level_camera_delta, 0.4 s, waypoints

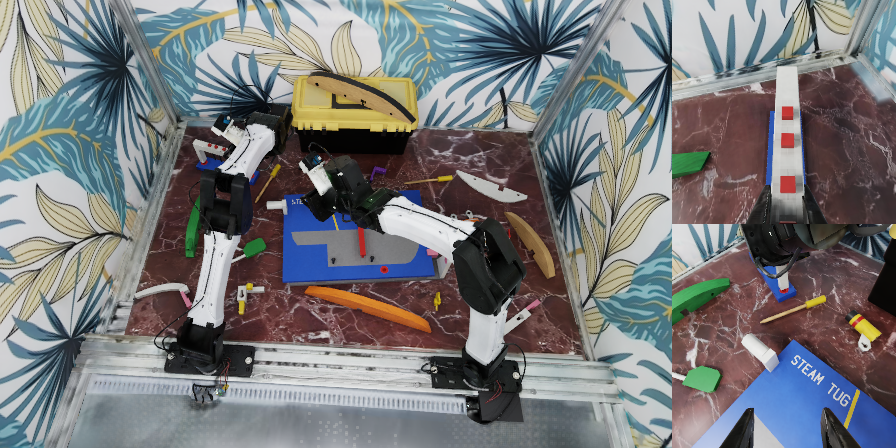R -55 818 549, -60 61 52, 70 9 71, 41. L -293 883 732, -80 54 27, 33 0 95, 18. Camera 979, 1 87 50, 100 -1 0

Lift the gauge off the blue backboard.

R500500500500500500501 L497508500501499500482
